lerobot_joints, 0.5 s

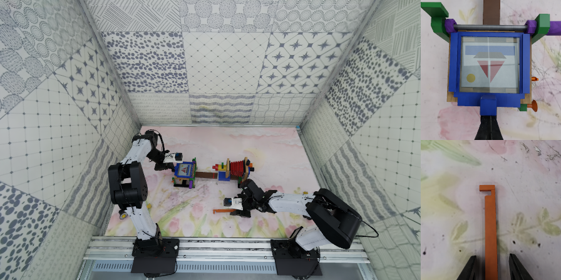R joints 43 89 31 -4 -26 -42, 165 -42 15, -1 61 -79, 100 2 1, 35. L joints 7 108 85 -69 26 99, 352 271 107, 0 -47 -88, -100 3 -2, 0. Camera -95 65 906, 62 1 -78, 1 -100 0
{"right_j1.pos": 42.8, "right_j2.pos": 88.5, "right_j3.pos": 30.6, "right_j4.pos": -4.4, "right_j5.pos": -26.0, "right_j6.pos": -41.6, "right_grip.pos": 40, "left_j1.pos": 7.0, "left_j2.pos": 107.9, "left_j3.pos": 84.8, "left_j4.pos": -68.6, "left_j5.pos": 26.4, "left_j6.pos": 99.1, "left_grip.pos": 0}

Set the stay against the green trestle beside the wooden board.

{"right_j1.pos": 42.9, "right_j2.pos": 88.7, "right_j3.pos": 30.6, "right_j4.pos": -4.4, "right_j5.pos": -25.9, "right_j6.pos": -41.5, "right_grip.pos": 0, "left_j1.pos": 7.0, "left_j2.pos": 107.9, "left_j3.pos": 84.8, "left_j4.pos": -68.9, "left_j5.pos": 26.7, "left_j6.pos": 99.4, "left_grip.pos": 0}
